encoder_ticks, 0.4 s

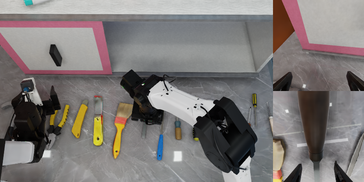R joints 43 120 85 -54 0 51, 285 -38 17, 0 1 -100, -15 -99 -1, 57. L joints -1 90 15 58 -13 -2, 361 339 84, 92 22 -34, 20 -98 -8, 96. Camera -1 -9 879, 42 1 -91, 0 -100 -1
2536,3409,3020,1434,2046,2629,57,2036,3073,2214,2706,1899,2030,96

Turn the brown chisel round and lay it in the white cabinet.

2510,3382,3082,1391,2042,2602,57,2036,3073,2214,2706,1899,2030,96
